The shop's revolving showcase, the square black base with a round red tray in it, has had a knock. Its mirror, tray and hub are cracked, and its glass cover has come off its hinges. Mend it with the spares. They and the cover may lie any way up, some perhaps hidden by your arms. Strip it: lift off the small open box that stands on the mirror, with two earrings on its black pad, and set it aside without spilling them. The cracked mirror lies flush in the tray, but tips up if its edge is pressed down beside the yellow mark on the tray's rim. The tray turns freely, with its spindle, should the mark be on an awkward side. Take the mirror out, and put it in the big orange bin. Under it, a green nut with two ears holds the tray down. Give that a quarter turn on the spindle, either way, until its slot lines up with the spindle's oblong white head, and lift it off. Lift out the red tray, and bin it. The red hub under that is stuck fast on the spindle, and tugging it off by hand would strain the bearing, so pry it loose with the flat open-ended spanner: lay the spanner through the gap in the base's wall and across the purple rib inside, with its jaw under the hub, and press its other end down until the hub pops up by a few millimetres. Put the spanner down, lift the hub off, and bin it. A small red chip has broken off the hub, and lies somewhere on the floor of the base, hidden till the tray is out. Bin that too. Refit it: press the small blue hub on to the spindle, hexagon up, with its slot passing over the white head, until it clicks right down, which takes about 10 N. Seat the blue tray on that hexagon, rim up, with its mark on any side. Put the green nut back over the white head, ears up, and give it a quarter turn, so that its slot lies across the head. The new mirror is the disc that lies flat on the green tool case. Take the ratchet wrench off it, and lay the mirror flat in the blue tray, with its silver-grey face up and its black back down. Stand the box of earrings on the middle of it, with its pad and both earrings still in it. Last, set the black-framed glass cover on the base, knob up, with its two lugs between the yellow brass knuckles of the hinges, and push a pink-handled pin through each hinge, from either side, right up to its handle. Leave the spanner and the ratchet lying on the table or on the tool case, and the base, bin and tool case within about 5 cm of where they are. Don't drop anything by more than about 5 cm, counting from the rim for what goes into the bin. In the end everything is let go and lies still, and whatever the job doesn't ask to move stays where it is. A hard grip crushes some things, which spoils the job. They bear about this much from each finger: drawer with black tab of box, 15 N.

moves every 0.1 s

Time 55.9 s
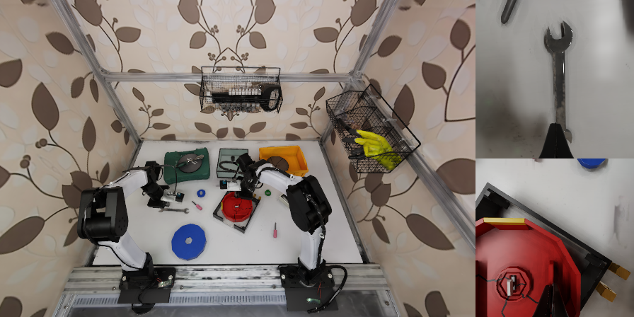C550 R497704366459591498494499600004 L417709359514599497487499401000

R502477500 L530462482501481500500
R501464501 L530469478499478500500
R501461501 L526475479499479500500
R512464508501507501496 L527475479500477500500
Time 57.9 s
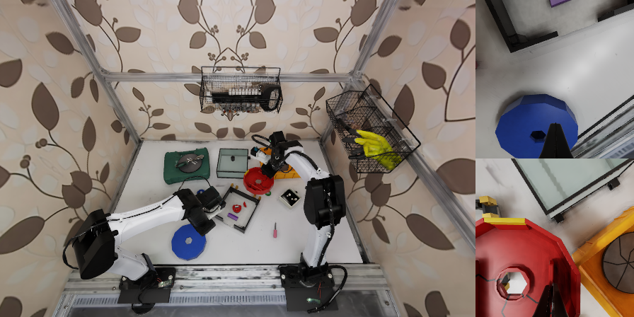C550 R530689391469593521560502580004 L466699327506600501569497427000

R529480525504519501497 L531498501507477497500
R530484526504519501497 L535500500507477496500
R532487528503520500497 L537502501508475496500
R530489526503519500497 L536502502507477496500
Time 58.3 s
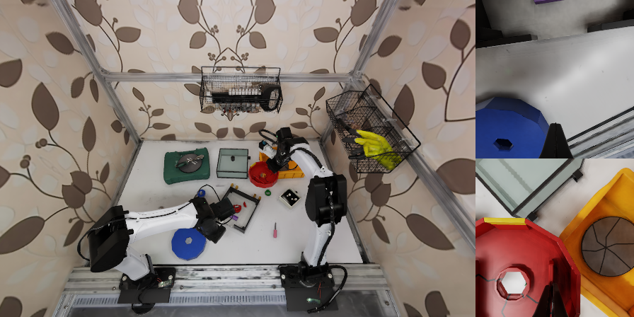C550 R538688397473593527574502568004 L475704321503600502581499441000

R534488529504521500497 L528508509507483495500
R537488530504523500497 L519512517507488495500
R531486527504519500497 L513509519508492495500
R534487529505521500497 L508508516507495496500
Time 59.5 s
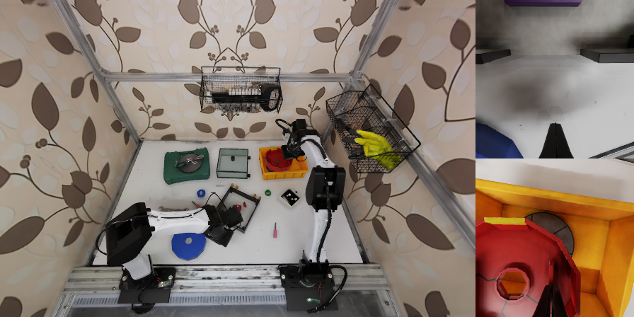C550 R561691417491593535598501521004 L481714322505600505587498450000

R522489516504512499497 L502495512505498499500
R520488515504510499497 L502495512505498499500
R518488513504509499497 L502494512505498498500
R517487511504508499497 L502494512505498498500
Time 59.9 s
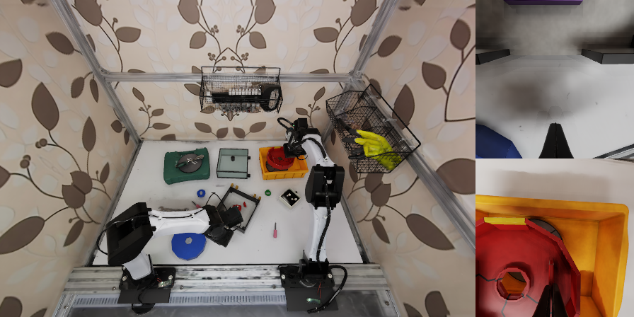C550 R564692419494593536599501514004 L481714322505600505587498450000

R514490509504506499497 L502494512505498498500
R512492508505505499497 L501494511505499499500
R510493507505504499497 L502494508504499499500
R509493507505503499497 L502494505503500499500
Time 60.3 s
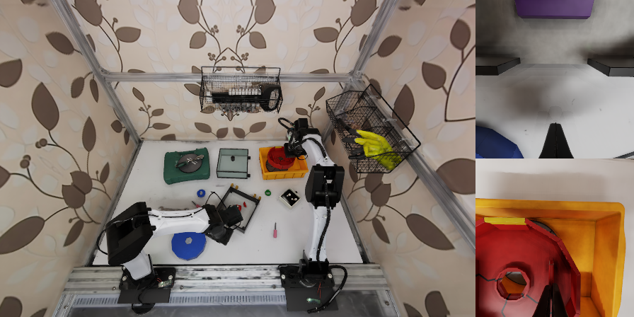C550 R566693420495593535599501510004 L480714324504600508587500451000

R509492507505503499497 L503495503
R509489507505502499497 L503495502
R509489507505502499497 L503495502
R509489506505502498497 L503495501
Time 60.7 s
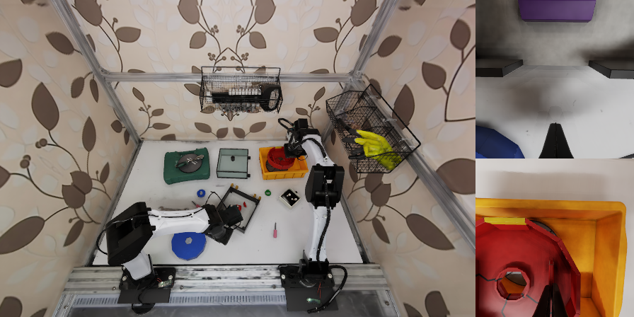C550 R566693420495593536599501510004 L480714325504600509587501451000

R509489507505502498497 L503496501
R508490506504502499497 L503497501
R506491504504502499497 L502499500
R503491503503501499497
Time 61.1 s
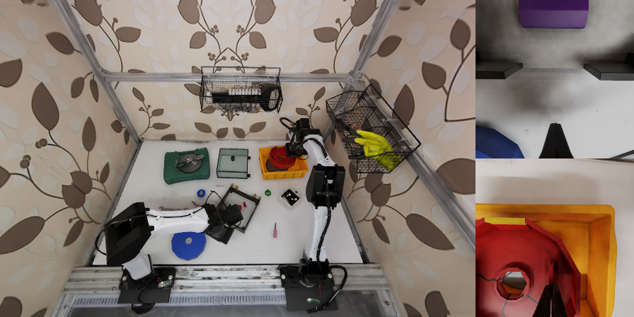C550 R568693421497593538600500508004 L481713325506599510587500451000

R500492502
R498492501
R499493500
R499493500
R500493500
R499493500
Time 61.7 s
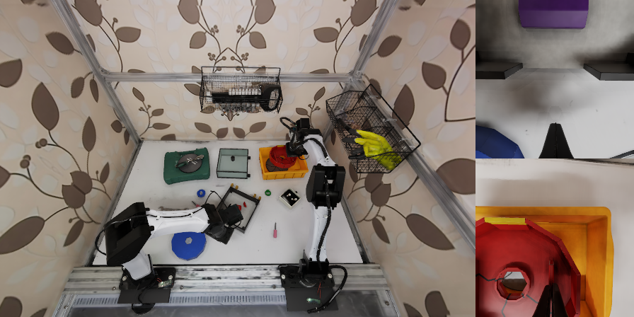C550 R568693422497592538600500508004 L481713325506599510587500451000

R500494500
R500495500
R500497500
hold
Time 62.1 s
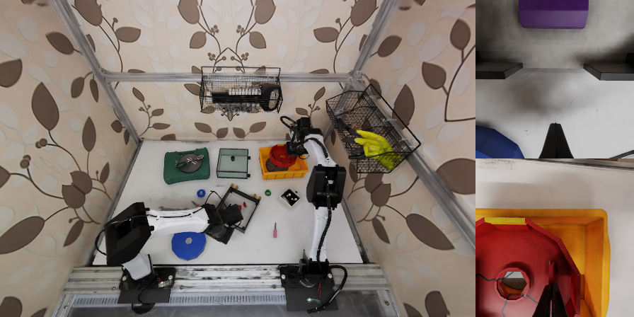C550 R568691422497592540600499508004 L481713325506599510587500451000

hold
hold
R500502500 L496498502500496500514
R500504500501500500497 L493496504500492500507
R500505501 L490494506500489500500
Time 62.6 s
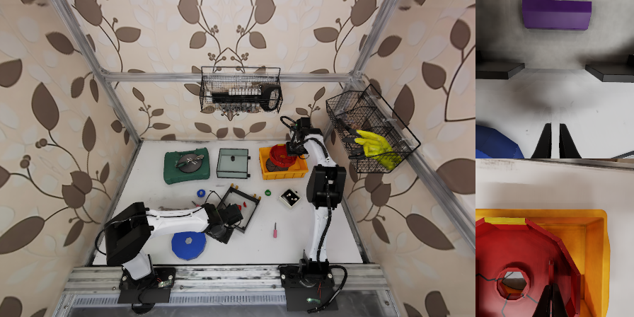C550 R568691422497592540600499508004 L481712326506599510589499454007

R500507501502500499497 L487492507500487500500
R500510501 L486491506500486501505
R500513501 L485492506500485501505
R500514502 L484493506500485502500
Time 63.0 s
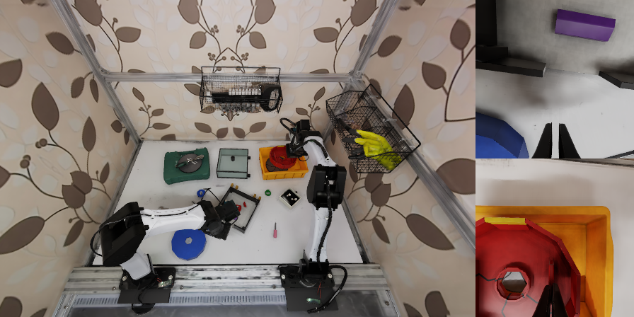C550 R569694422498591540600499507004 L478710328506599510594498465008

R500515502 L484493507500485502500
R500514502 L486493506500487502500
R499514502 L488494505500489502500
R500512502 L490494504501491501500
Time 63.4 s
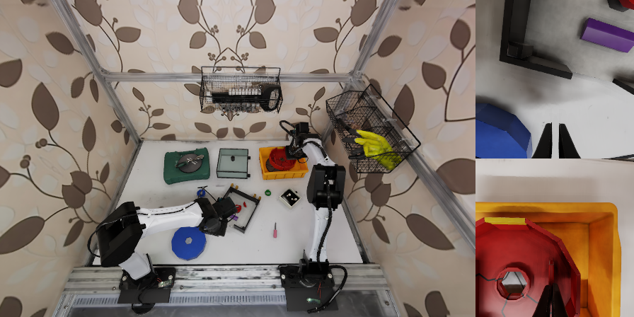C550 R569697422498591541600499507004 L475709329504599510597499476008

R500513502 L490494504501491501500
R499514501 L490494504501491501500
R499514501 L489495504501491502500
R499515501 L489496504501492502500
